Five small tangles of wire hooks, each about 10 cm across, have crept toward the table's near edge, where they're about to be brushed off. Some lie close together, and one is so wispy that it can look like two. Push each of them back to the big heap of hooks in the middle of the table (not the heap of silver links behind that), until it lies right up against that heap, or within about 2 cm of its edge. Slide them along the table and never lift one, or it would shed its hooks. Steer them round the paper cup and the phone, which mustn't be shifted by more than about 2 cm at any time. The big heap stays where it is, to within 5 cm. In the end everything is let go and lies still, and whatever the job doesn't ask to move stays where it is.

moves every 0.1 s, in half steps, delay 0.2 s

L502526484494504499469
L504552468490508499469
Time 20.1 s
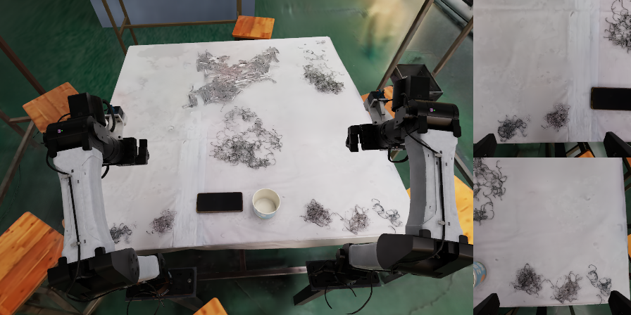C555 R584645358499588547600499505095 L422647347498590544600499507095

L505572456486510500484
L508570453488512501500
L505566456490514501500
L505566458490514501500
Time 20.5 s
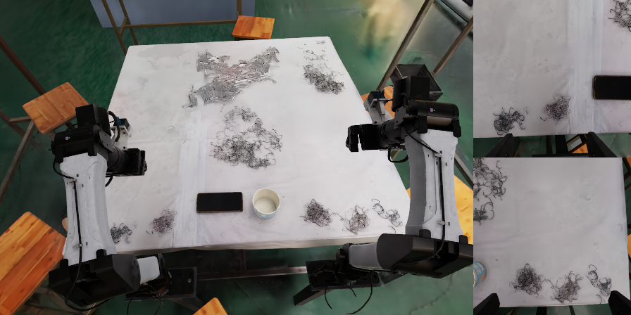C555 R584645358499588547600499505095 L423656342499593537600499504064

L505570458488516501500
L505570458488516501500
L505570458488516501500
L505570456490516501500
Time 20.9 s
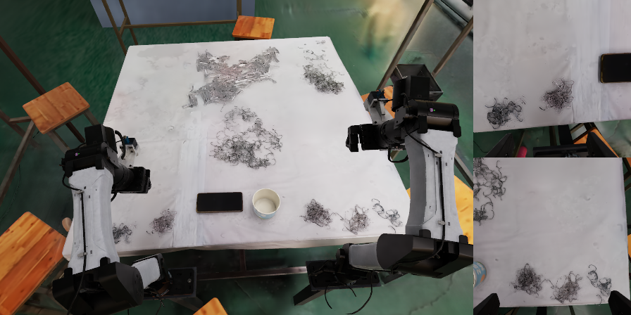C555 R584645358499588547600499505095 L423670333502596527600499498064

L505572456488516503500
L503572454488516503500
L501572456487514505500
L499574454487514505500
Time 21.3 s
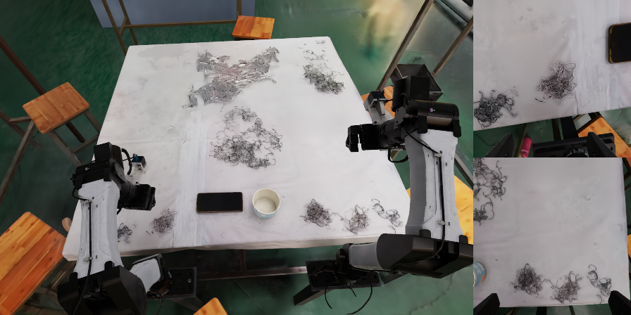C555 R584645358499588547600499505095 L425682326504598519600498490064

L501574454487514505500
L499576458485514504500
L498578464485514506500
L498574470485514506500
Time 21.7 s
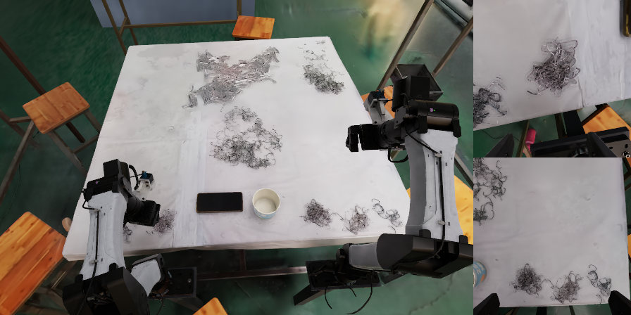C555 R584645358499588547600499505095 L426695318504599510599498484064

L496554479489512505500
L497546490493508505500
L499542494496508504500
L501544492494506501500
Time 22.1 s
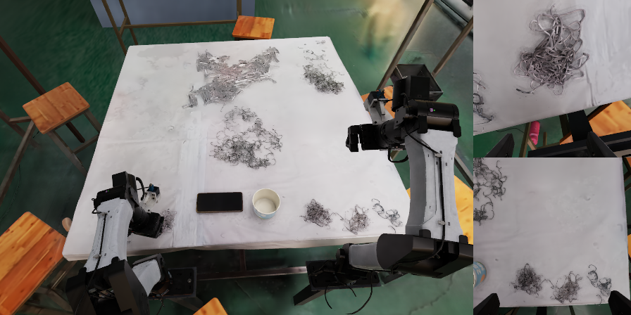C555 R584645358499588547600499505095 L425704314502600504598499480064

L499540492492506501500
L501532494494504501500
L501526494496504502500
L501524494496504502500
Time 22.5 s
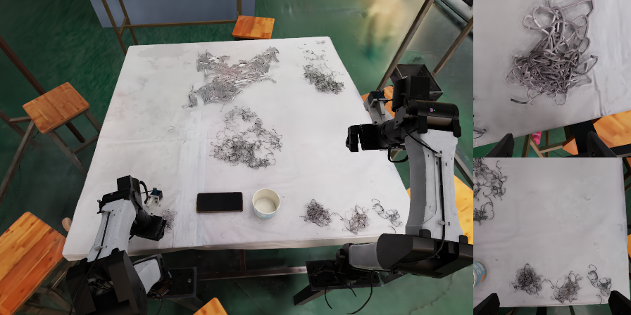C555 R584645358499588547600499505095 L425711314501600502598499478064

L503524490494504501500
L503524488492504499500
L503522488492504499500
L503516488494502499500
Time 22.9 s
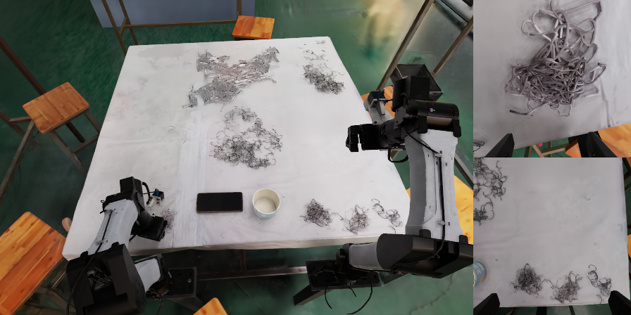C555 R584645358499588547600499505095 L425714315500600502597500477064

L503510488
L504506486
L504506486494502499500
L504506484494502499500
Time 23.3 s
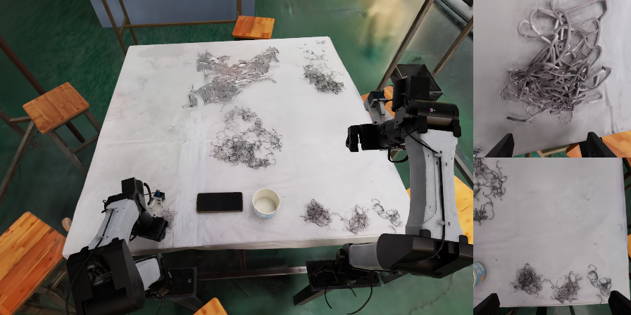C555 R584645358499588547600499505095 L425715315500600502597500476064

L504506484494502499500
L504504486494502499500
L503502490
L503500492
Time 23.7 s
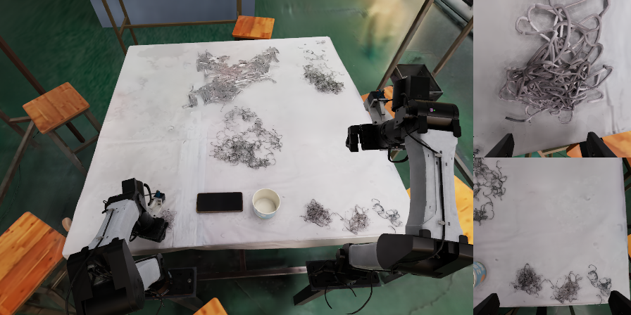C555 R584645358499588547600499505095 L425716314500600501597500476064

L503500492
L503500494
L502500496
hold
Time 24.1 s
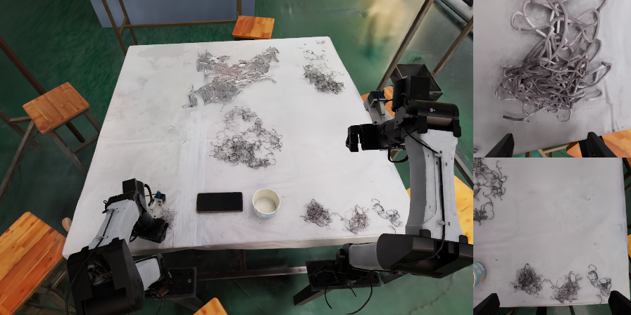C555 R584645358499588547600499505095 L425716314500600500597500476064

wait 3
L500504504
L501510508
L501510510
L501512512
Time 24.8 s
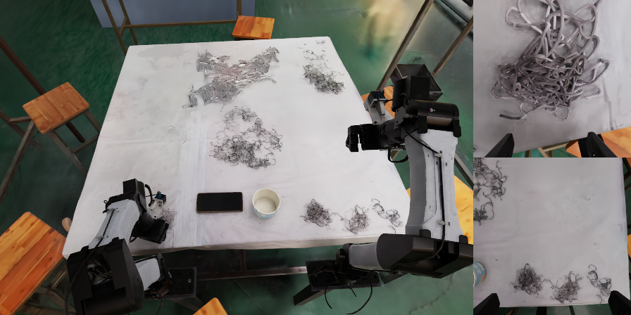C555 R584645358499588547600499505095 L426716313501600498597499475064

L499514512
L497516512506498501500
L497518512506496501500
L496516514506496501500
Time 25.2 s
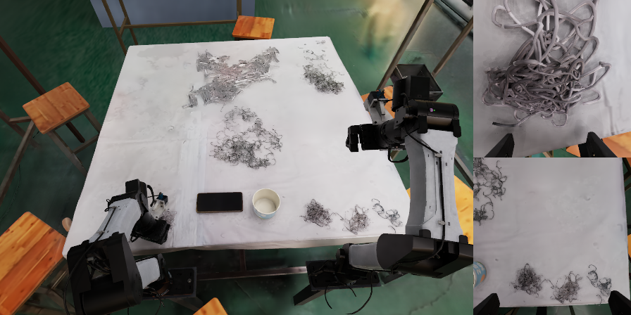C555 R584645358499588547600499505095 L426718313501600497597498474064

L496516514506498501500
L500500500500500500500
hold
L500498500
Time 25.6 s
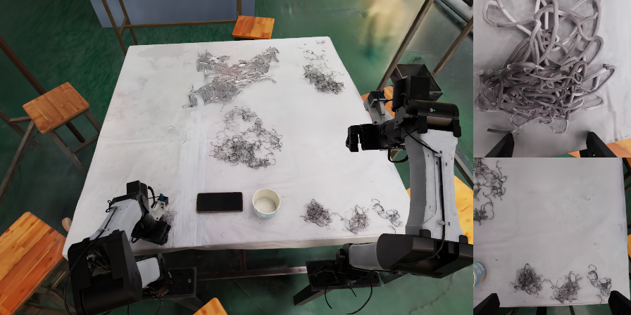C555 R584645358499588547600499505095 L426719313501600497597498474064

L500496504
L500496502
L501498512
L501502522504498500500
L503504543506494501500
L505502561510490501500
L513502576510482499500
L518500591516474498500
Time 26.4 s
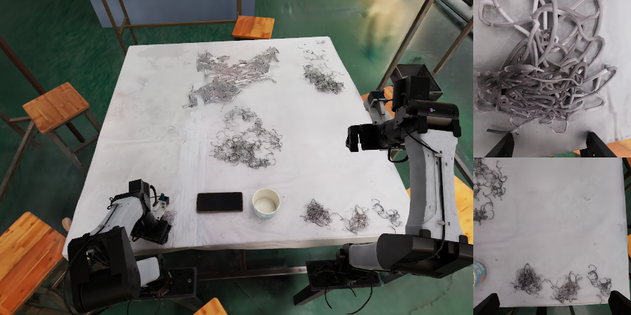C555 R584645358499588547600499505095 L426719313499600492597499475064

L518500601519472496500
L518498605521470496500
L518502605521474496500
L516498603521476496500
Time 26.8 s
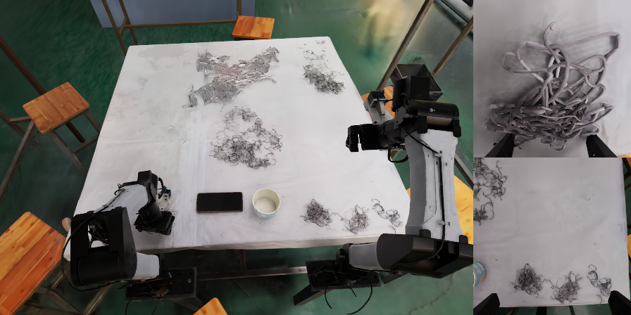C555 R584645358499588547600499505095 L428719321498599490599501483064

L512502600519480496500
L510504602519484496500
L508502600516488498500
L506500601516492498500
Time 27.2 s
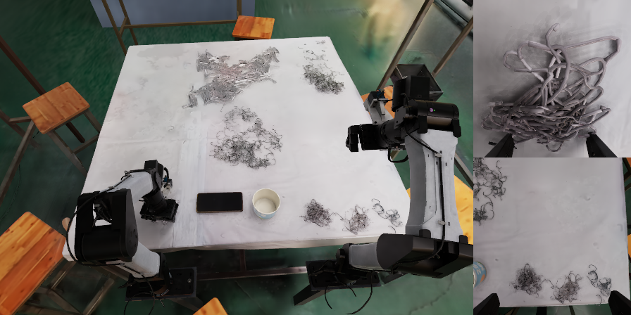C555 R584645358499588547600499505095 L430719332499600491600501491064

L506504601516496498500
L504508599516498498500
L505502593514502498500
L507504612515504496500
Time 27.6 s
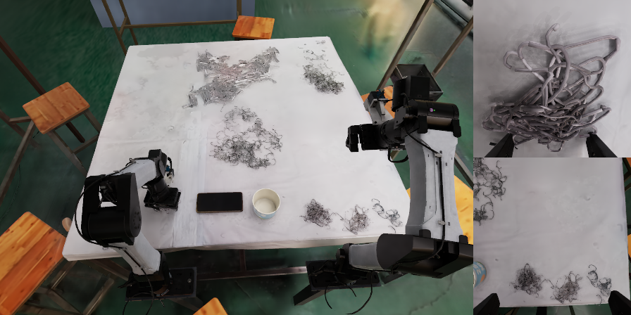C555 R584645358499588547600499505095 L431719341499600493600501492064

L505508627517510496500
L506512603515512496500
L506514585510516497500
L508518586510520497500
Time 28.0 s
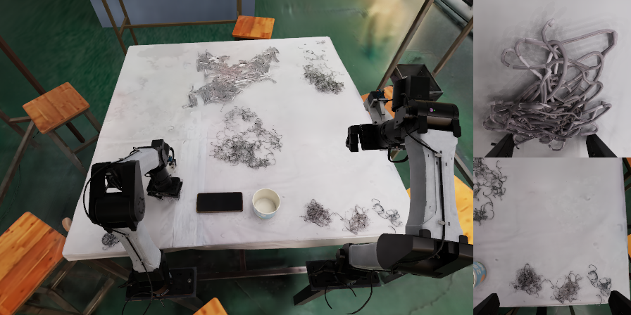C555 R584645358499588547600499505095 L431719353499600495599501489064

L510516586510524497500
L512516586508528497500
L514514600511534495500
L517514613511542495500
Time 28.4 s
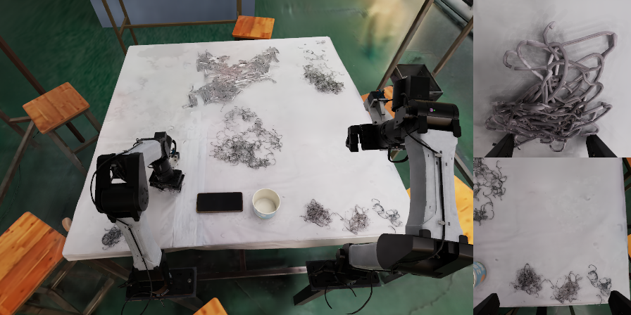C555 R584645358499588547600499505095 L431719359498600494599501483064

L519518595511540495500
L519522577507538495500
L521524575505538495500
L524522573502540496500
